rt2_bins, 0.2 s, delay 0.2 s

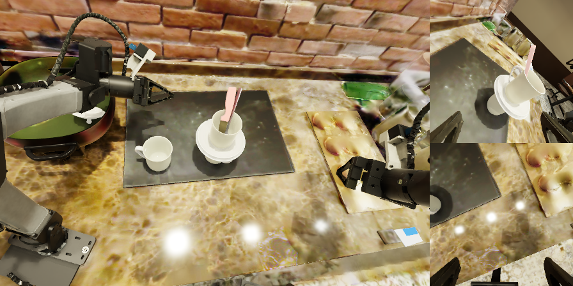R 281 -348 306, 47 2 -88, 1 -100 -2, 93. L 414 158 226, 42 -88 -22, -64 -45 62, 89. Camera 2 -4 710, 53 -2 -85, 25 -95 18

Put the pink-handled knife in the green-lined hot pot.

0 128 128 128 128 128 128 0 132 109 129 123 126 114 11
